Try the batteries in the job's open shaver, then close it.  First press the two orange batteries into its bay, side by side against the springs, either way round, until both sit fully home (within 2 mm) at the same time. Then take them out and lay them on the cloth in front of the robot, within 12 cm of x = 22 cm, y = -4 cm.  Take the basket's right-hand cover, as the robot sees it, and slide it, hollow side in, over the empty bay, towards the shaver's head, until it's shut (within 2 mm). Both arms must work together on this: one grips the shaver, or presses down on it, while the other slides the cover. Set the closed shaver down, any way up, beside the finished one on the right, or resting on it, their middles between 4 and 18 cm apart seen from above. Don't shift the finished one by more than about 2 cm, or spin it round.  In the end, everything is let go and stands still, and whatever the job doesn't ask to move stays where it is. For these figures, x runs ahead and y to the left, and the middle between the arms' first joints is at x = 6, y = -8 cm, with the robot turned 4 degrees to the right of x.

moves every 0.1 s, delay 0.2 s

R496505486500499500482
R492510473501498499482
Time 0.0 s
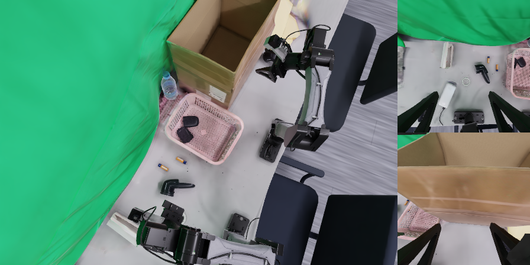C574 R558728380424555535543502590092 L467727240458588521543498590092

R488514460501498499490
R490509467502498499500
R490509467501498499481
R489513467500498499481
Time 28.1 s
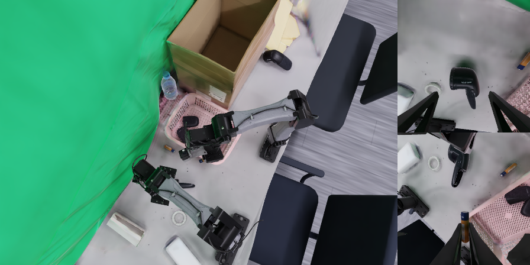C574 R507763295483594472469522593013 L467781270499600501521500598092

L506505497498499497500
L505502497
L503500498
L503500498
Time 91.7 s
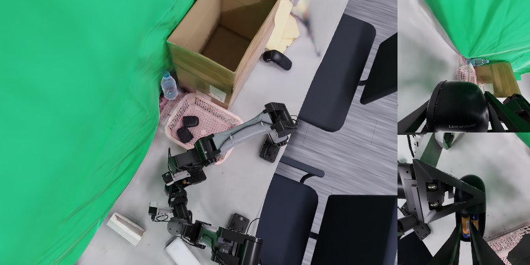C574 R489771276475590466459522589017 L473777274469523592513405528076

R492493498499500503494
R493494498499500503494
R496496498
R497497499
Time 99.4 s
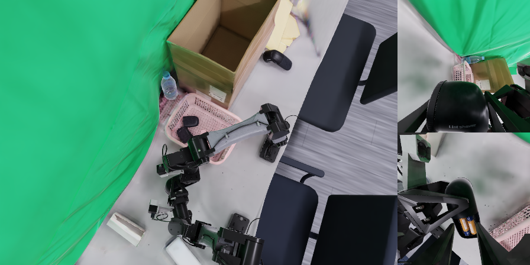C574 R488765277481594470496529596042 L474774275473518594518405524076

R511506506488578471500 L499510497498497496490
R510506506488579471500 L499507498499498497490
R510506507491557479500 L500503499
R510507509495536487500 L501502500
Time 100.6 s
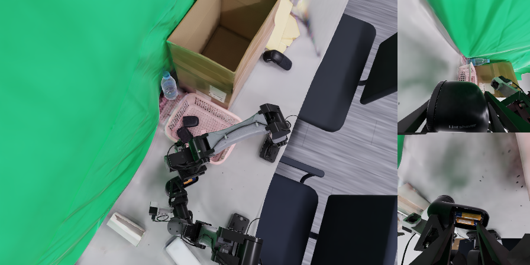C574 R489770278481594472588529538043 L474778274469524592512405528076

R509499507
R510499507
R510499508
R510498508
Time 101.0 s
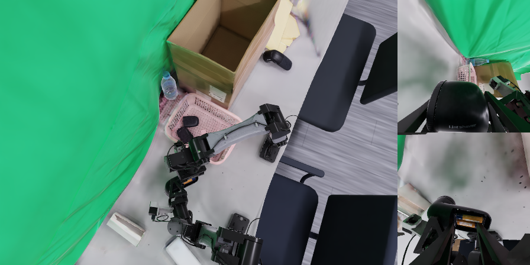C574 R488771277479594472588530538043 L473778274469523592512405528076

R509498507
R506498506
R505500504
R504501503
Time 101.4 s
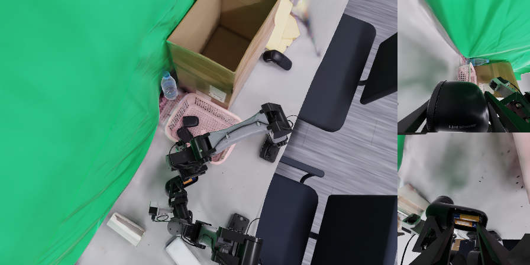C574 R489770278479594473588530537043 L473778274469523592512405528076

R503502501
R503502501
R503501501
R502501501
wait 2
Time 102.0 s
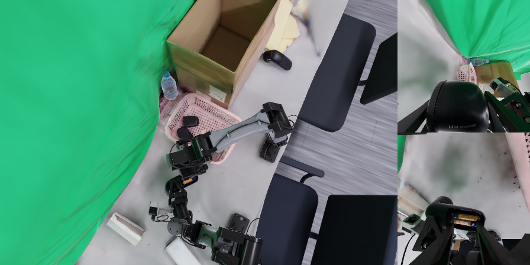C574 R490770279479594473588530537043 L473778274469523592512405528076

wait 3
R498503500
R496507501501499500500
R496510500
R497514499
R497517498
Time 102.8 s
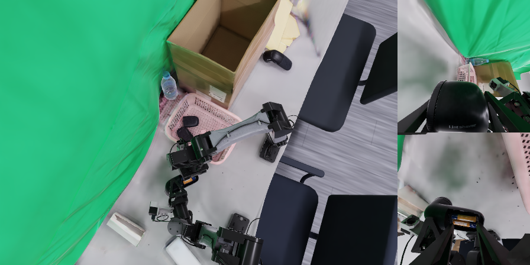C574 R490770279480594474588529536043 L474777274470523593513405527076

R496517497
R492513496
R491513495499499503500
R491515494
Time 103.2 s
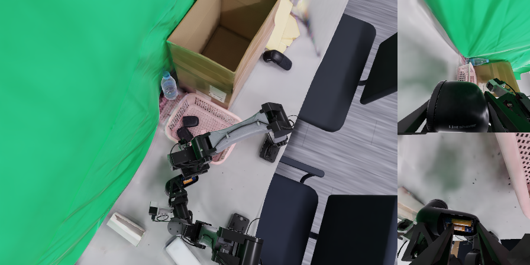C574 R492773280482595475589527537043 L474777274470523593513405527076

R492516494
R493513494
R493512495 L501498502
R493510495 L501497502
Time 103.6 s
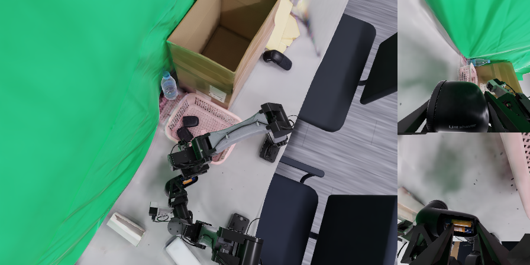C574 R491774280481595474589528536043 L473778273468524592513405529076

R493510495 L501497502
R493510495 L501497502
R493510495 L501497502
R494510496 L501497502
R494510496 L501497502
R494510496 L501497502
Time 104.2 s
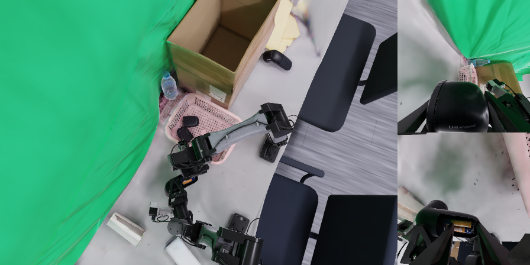C574 R491774280481595474589528536043 L473778273468524592512405529076

R494510496 L501497502
R494511496 L501497502
R495505497 L501497502
R495499498 L501497502
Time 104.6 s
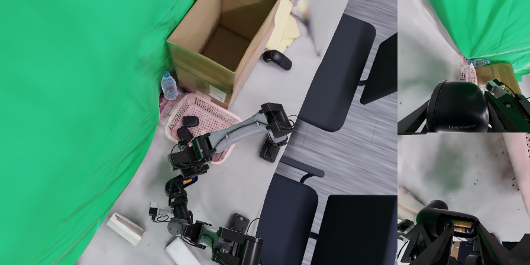C574 R491774280481595474589528536043 L473778273468524592511405529076

R496493499 L501497501
R496488501 L501498501
R495484501
R494482502
R492482502500499503500 L497503499
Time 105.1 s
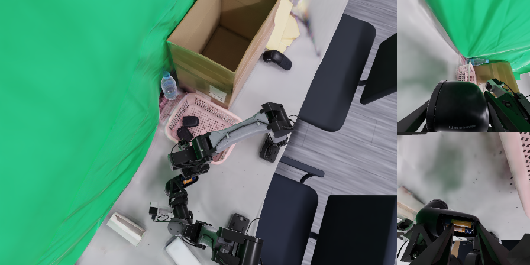C574 R492773280482595474589527536043 L474777274470522593512404527076

R492484502500499503500 L497506498497498499490
R491486502500499504500 L496508497497497499490
R493491500500498503500 L495508497497496499490
R494493498500498503500 L495508496497495499490
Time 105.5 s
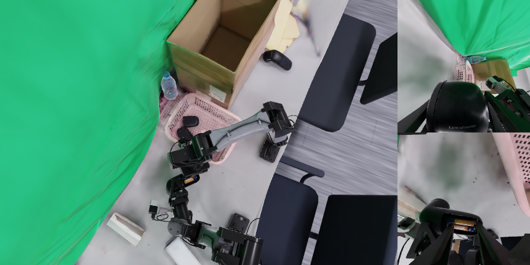C574 R492770281482595474589527536043 L475775275473520594515404524076

R494495497500497503500 L495508497497496499490
R493497496500497503500 L495507497497496499490
R493501496500498503500 L496506497497497499490
R493504495500498503500 L497504498498497499490
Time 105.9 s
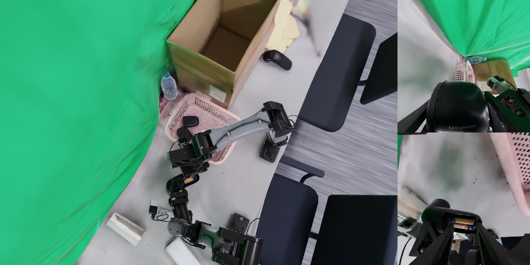C574 R491770281482595474589527536043 L474776274472521594514404526076

R493505495500498503500 L498501499
R494505495
R494505495 L500498500
R494505495 L501497501
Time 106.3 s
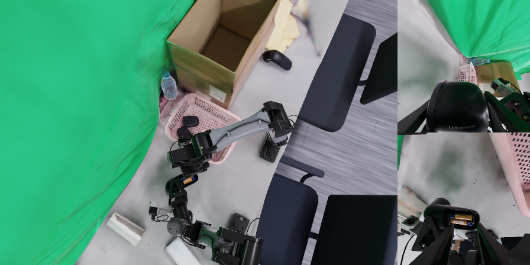C574 R491770281481595474589527536043 L473778274469524592512405528076

R494505495 L501497501
R494505495 L501497501
R495505496 L501498500
R497506497 L501498500
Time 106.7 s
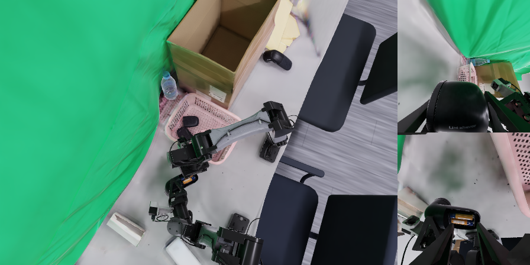C574 R491769281480595474589528536043 L473778274469524592512405529076

R499506498
R501506499
R502506499
R502505499
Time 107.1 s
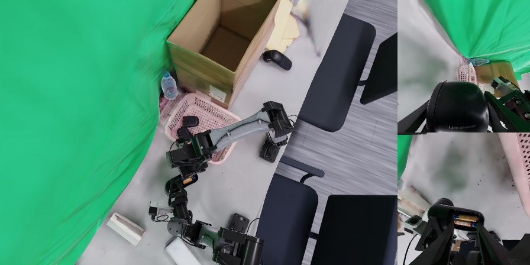C574 R489769281478594474588531537043 L473777274469523592513405528076

R501503499
hold
hold
hold
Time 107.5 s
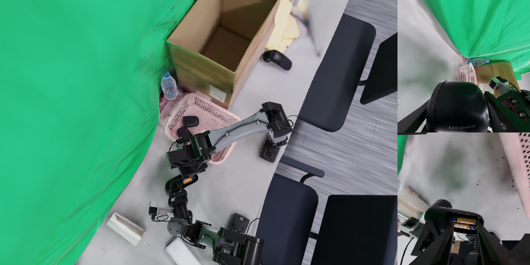C574 R489771281479594474588529537043 L473777274469523592513405528076

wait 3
R499501498500499500500
R496503496499498501500
R496506495
R496508496
R497508496
R498511496
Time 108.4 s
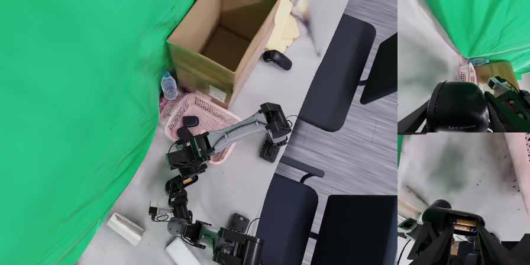C574 R489772280480595474588529538043 L473777274469523592513405528076

R498510496
R498512495 L501498502
R498513495 L501496502
R499513495 L501496502502502501490
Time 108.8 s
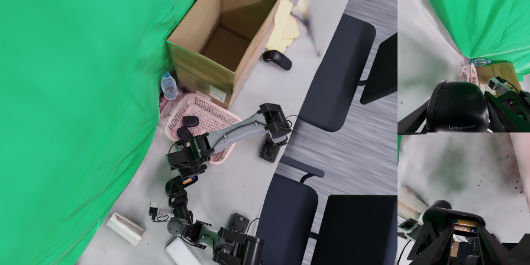C574 R489773280480594474588530538043 L473778273468525591512405530076

R499512495 L502495503502503501490
R499511495 L502494503503503501490
R499511495 L502494503503503501490
R499511495 L502494503503503501490
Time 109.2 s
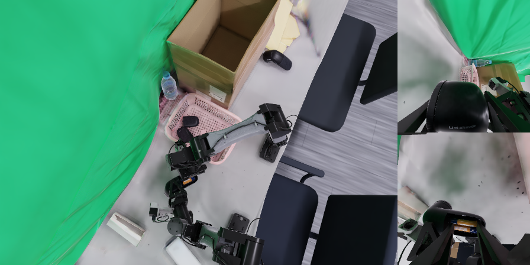C574 R488774280479594474587530538043 L473779273467526591512406531076

R500510495 L502493503503503501490
R500510495 L502493503502502501490
R500510495 L502493502502502501490
R500510495 L502494502502502501490
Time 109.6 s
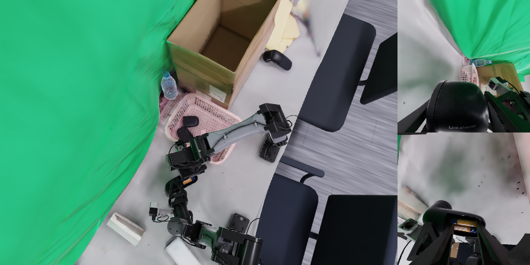C574 R488774280479594474587530538043 L473779273467525591512406531076

R498510494 L503494503502502501490
R496510493 L505494504502502500490
R494510492 L507494505
R492510491 L508495505
R489510490498499501500 L510495506
R487510489 L511495507
R485510487 L512495508
R481509486497499503500 L512494508502502502490
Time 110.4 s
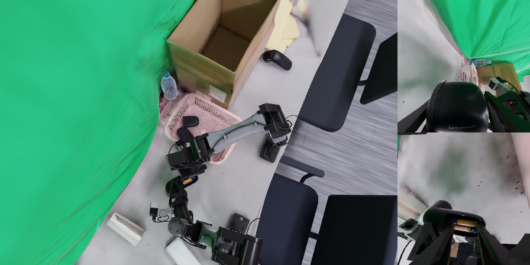C574 R489774280480595474588529538044 L474779273467525591511405530076

R481508485497499504500 L510493507502503503490
R480507485496499505500 L509492507502503503490
R480506485496499506500 L509491507502504503490
R480506484495499506500 L509492507502504503490
